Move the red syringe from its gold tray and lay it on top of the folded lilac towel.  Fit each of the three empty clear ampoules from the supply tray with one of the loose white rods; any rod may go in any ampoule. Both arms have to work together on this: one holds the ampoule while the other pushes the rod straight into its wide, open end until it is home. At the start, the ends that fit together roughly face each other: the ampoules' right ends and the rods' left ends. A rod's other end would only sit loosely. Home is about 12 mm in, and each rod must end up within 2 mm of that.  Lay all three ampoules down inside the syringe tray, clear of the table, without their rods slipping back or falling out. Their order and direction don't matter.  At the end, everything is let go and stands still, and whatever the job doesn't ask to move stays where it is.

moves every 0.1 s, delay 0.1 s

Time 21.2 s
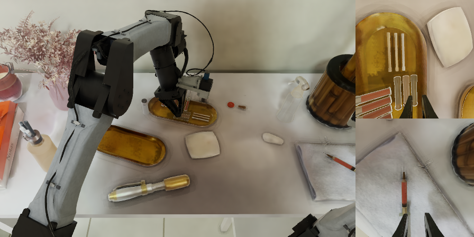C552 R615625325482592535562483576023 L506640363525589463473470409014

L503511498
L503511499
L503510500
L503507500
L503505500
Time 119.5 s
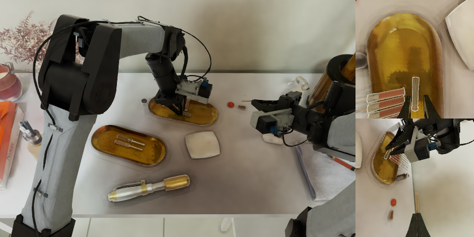C552 R553616357429523566508409540002 L507642368532594488468498405018

L500504500
hold
hold
hold
hold
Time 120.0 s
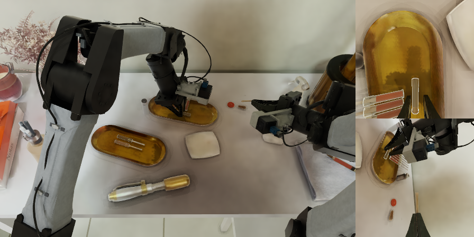C552 R553616357429523567508409540002 L507643367531594486468497405018

hold
L499500501500500500495
L499500501500500500495
L500500500500500500493
L500500499500500500494
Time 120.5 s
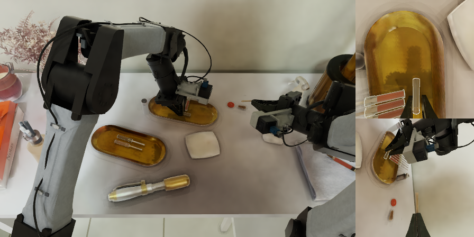C552 R553616357429523567508409540002 L508643368531594487468497405012

L500500500500500500495
L499500500500500500495
L499500500500500500495
L500500500500500500495
L500500499500500500506
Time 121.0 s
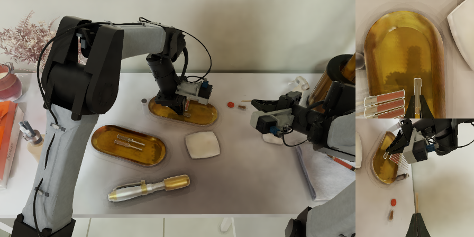C552 R553616357429523567508409540002 L508643368531594487468497405008

hold
hold
hold
R501503503500504500500 L500494501502500500500
R502505507500508500500 L501487502503500499500
R497508509497509502500 L501472504507500497500
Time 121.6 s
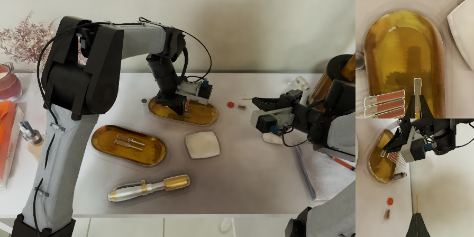C552 R554615358431521569507407536002 L508643368531594487468497405008

R491512509493509504500 L502458507510500496500
R490510506492506503500 L502458506510500496500
R487507505492502503500 L505452505511498495500
R484502506494499502500 L507453502510497495500
R481498506497497501500 L511457496506489497500
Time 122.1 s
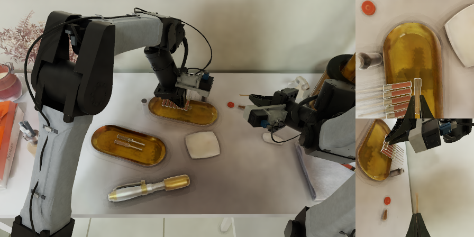C552 R551617361435523572511409539002 L508634369534594494469505405008

R483496506499497501500 L517461490502481498500
R485497503500497500500 L523466484499476499500
R486498502500497500500 L525469481497473500500
R490498502 L523470481497471500500
R493498503 L520470482497470500500
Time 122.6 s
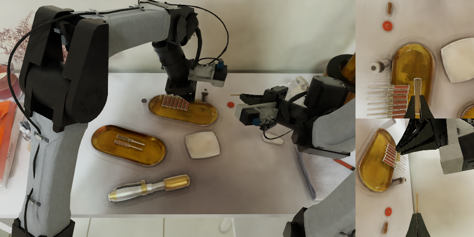C552 R546616362432523569510409540002 L517625364533594500492502400008

R495498503 L512474488499477499500
R496497503 L511475490499478499500
R496497503 L510477491499479499500
R496497503 L512476490499480499500
R497498502 L509476493501486498500
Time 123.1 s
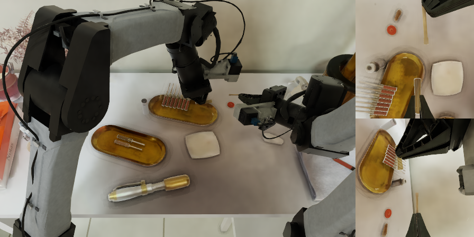C552 R546616362431523569509409540002 L522623360531595503515498401008

R498499501 L509476497503490498500
L509475501504493498500
L511475502504495498500
L512476503505496497500
L511481504504497497500
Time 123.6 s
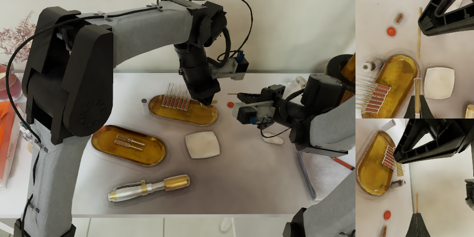C552 R545616362431523569510409540002 L525620358530595504525496403008

L510485503503498498500
L512486505504498498500
L511490504503499499500
L507495502
L505497501
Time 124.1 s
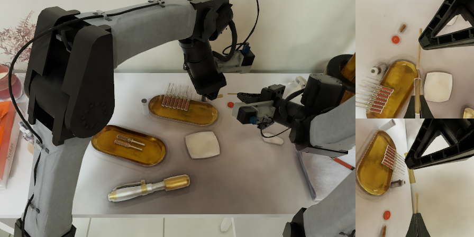C552 R545616362431523569509409540002 L528617359532595507526498404008

L503497501
L503497501
L504497501
L503497501
L502498501
hold
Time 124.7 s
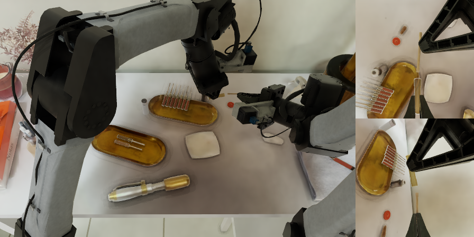C552 R545616362431523569509409540002 L529616359531595508527499404008

hold
hold
R498500500497500503500
R496500499494501506500 L500500500500501500500
R494500499494500506500
R493500498495499504500
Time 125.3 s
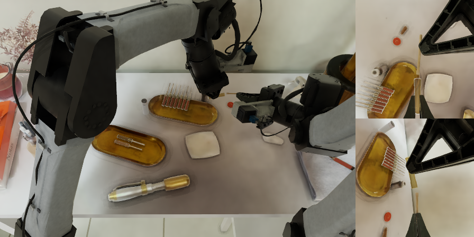C552 R544615362431523568512410542002 L529616360531595508527499404008

R494501498497498502500
R494501498
R496500498
R497501498
R497501498
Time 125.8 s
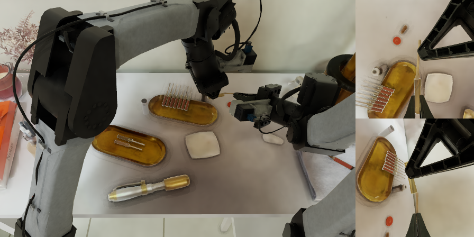C552 R543615362430523567513411544002 L528616360531595508527499404008

R497500498
R497500498
R497500498
R497500498
R497500498
R498500498
R498500498
R498499498
R498499498
R498499498
R497499498503497498500 L501499500501501499500
R496499498506496496500 L501499500501503499500
R496499498509495493500
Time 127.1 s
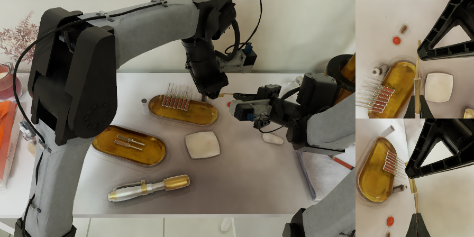C552 R542616362430524567513412545002 L528616360530595508526500404008

R496500498511495491500
R495500497511494490500 L502499499
R495501497511494490500 L502499499
R495501497508495493500 L502499499
R495500497506496495500 L502499498
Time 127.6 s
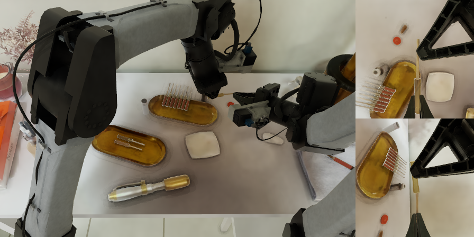C552 R542615362429524566503407536002 L528616360531595508524500403008

R500501498503499497500
R500501498502499498500
R501501498
R501501498
R501501499
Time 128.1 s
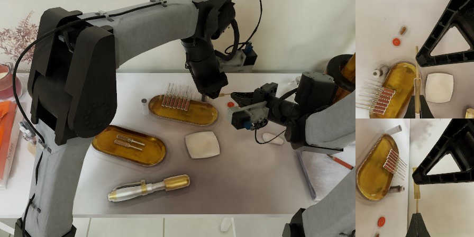C552 R541615362428523566499406533002 L529616360532595508524500403008

R501501499
R501501499
hold
hold
hold
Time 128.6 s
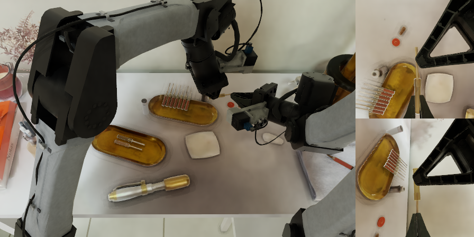C552 R541615362428523565498405532002 L529617359532595507524500403008

R500501499
R498501499
R496501498500499500500
R494501498
R492501497500498500500
R490501497
R490500497500497500500
R490500496500497500500 L500498500
R491499496500497501500 L501497500
R491499496500497501500 L501497500
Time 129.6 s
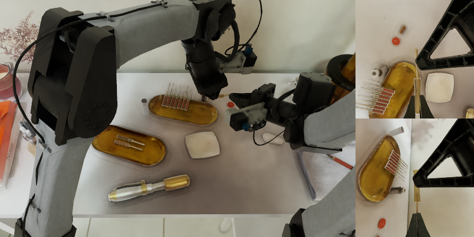C552 R540616362428524565498405532002 L528617360531595508524500403008

R491499496500497501500 L501497500
R491499496500497501500 L501497500
R492499496500497501500 L501497500
R492499496500497501500 L501497500
R492499496500497501500 L501497500
R493499497 L502497500
R495500497 L503498500
R495500497 L504498500
R496500496 L504498500
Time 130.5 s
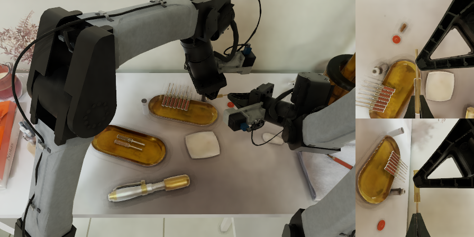C552 R539616362428524565498405532002 L527617360530595508525500403008

R496500497 L504498500
R496500497 L504498500
R496500497 L504498500
R496500497 L504498500
R496500497 L504498500
R496500497 L504498500
R496500497 L503498500
R496500497 L503498500
R496500497 L504498500500501499519
R496500497 L504498500500501499519
L501499501501500500510
R515502509500507498500 L494502505501498502500
R515502509500507498500 L493502506502498503500
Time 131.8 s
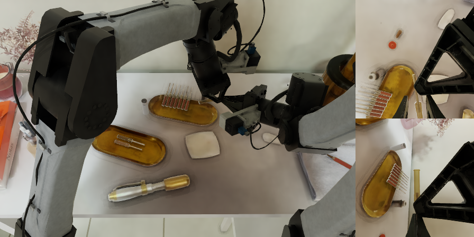C552 R534615359421522558497405532002 L530616358533594506522498403026

R512501508500507498500 L493502506502498503500
R511501508500506498500 L493502505501498503500
R509501507500505498500 L493502504501498503500
R506501505501504498500 L495496503502499501500
R503499504 L496491501
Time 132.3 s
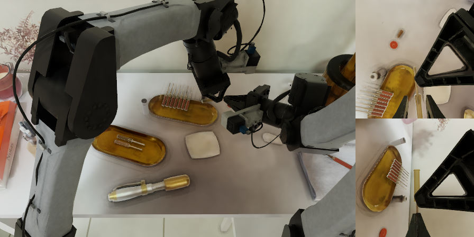C552 R536616360424523561498406533002 L530616359533594507523499403026

R502499503 L495479501504499498500
R501498502 L493468502506499496500
R494499499498501500500 L481465508504499497500
R489500496495502500500 L470470513500500500500
R488500496494502500500 L473483514
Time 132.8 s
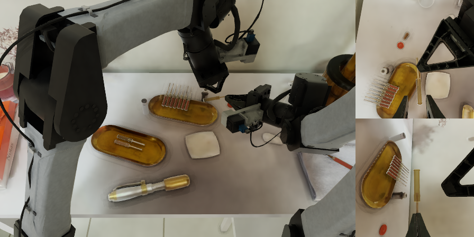C552 R537616361426525563497406534002 L527607360534593512525503403026

R478503490488503501500 L476491514498502501500
R469508486483505502500 L478498510495503503500
R462508483479507502500 L482502508494504502500
R462511483476510502500 L487508510495504502500
R464512484475513501500 L493517505494503502500
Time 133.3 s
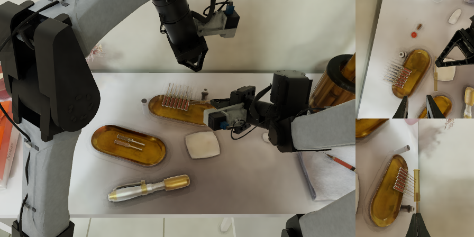C552 R526616356428536560498413549002 L515596366533593514526505404026

R465511487476514501500 L500520501494503502500
R465508490477515501500 L502519499494503501500
R463503494478515502500 L502519499494503501500
R475497500486512502500 L502519499494503501500
R474498499486512503500 L502519499494502501500
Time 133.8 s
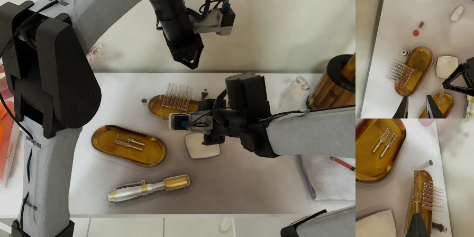C552 R510622348435556552503433575002 L514597367532594513525505403026

R469503495483512502500 L501516499495501501500
R471503494485509502500 L500509499497501500500
R470506494483510502500 L500503499
R466508492481511501500 L500502498
R471506494485508502500 L500502499
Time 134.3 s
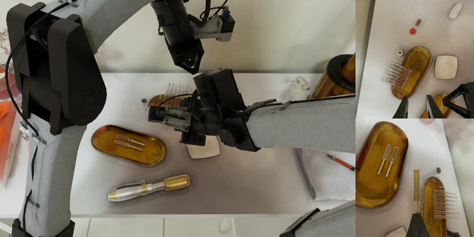C552 R500623345441565547512449585002 L515600367532594508523501403026

R470505494484509502500 L499502499
R467507491481510502500 L499502499
R457508487478510502500 L499502499
R456508486477511503500 L499502499
R459509487476512503500 L499502499
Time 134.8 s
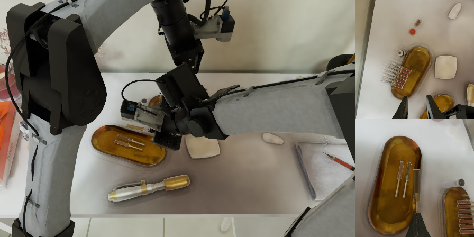C552 R487625340445576536520470593002 L515600367533594508523501403026

R461510487476512502500 L499502499
R472508490482509502500
R479513490487506501500
R485518489489503499500
R487518489491501498500
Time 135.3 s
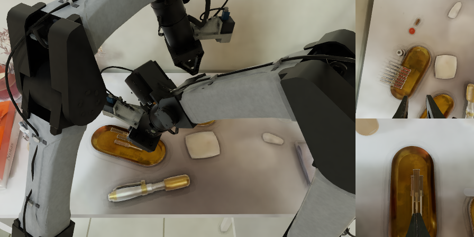C552 R477629338450583525533492594002 L515601367532594508523500403026

R490518490492499498500
R491515492494499499500
R491515492494498499500
R492515492495498498500
R492513492495498499500
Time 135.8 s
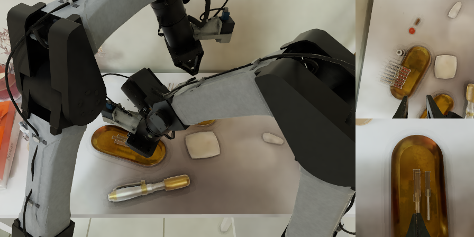C552 R477634337453586521534496594002 L515601367532594508523500403026

R492512492496498499500
R493513492496498499500
R493513492495498498500
R493511492496498499500
R492508493497498500500
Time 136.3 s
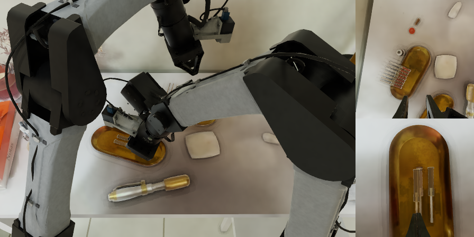C552 R478638336455587519534497594002 L515601367532594508523500403026

R491505493497498500500
R491505493497498500500
R491505493497498500500
R492505493497498500500
R494505493497498500500
R496502496
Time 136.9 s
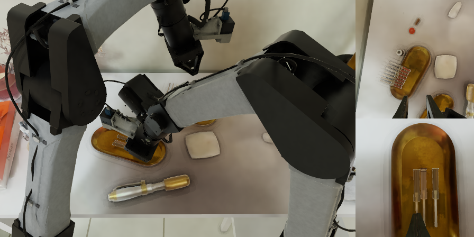C552 R476639335455588517533498594002 L515601367532594508523500403026

R497500498
hold
hold
hold
hold
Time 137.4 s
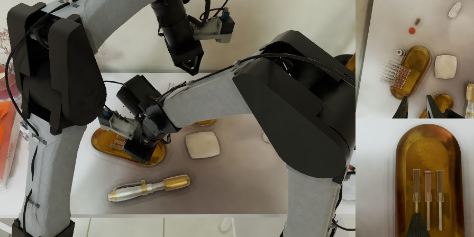C552 R475639335455588516532500595002 L515601367532594508523500403026

R501501501500500500519
R500500500501500500519
R500500500501500500511
R501500501
R501500501
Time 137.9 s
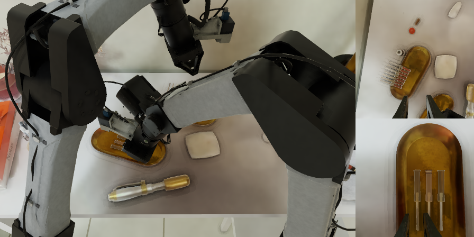C552 R475639335455588516532500595020 L515601367532594508523500403026

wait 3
R501494501501500501500
R500488502502500502500
R498474503505500505500
R496460505507500508500
R495448506509500511500
R495445505510500511500
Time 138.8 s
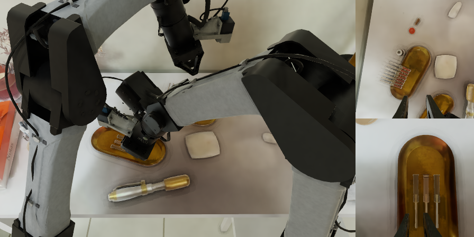C552 R474632336450584520532497595020 L515601367532594508523500403026

R497456504508500509500
R499466503506500507500
R500478502504500504500
R501484501503500503500
R501487501503500503500
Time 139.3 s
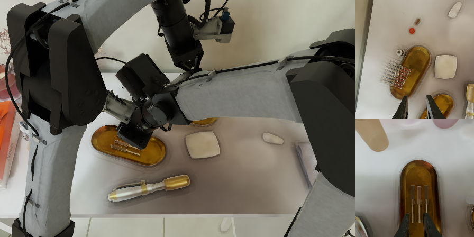C552 R473622337444579525533494594020 L515601367532594508523500403026

R501487501502500502500
R501488500502500502500
R501488500502500502500
R501490500
R502495500
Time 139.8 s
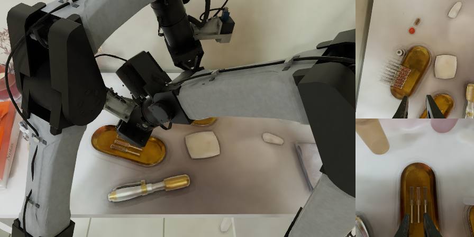C552 R472619337442577526533493594020 L515601367532594508523500403026

hold
R502503500
R502503500
R502503499
R501502499
R501502499
R501502499
hold
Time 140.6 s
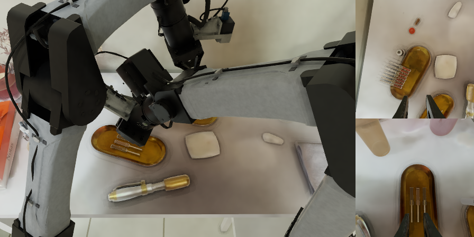C552 R473619337442577526533493594020 L515601367532594508523500403026

R501502500
hold
hold
hold
hold
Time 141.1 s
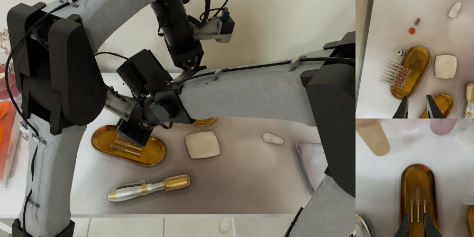C552 R473619337442577526533493594020 L515601367532594508523500403026

hold
hold
hold
hold
hold
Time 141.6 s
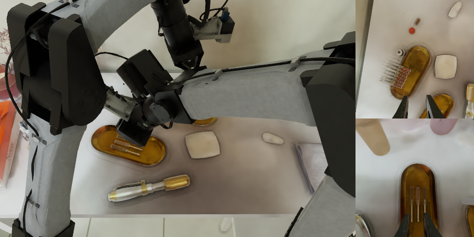C552 R473619337442577526533492594020 L515601367532594508523500403026

done
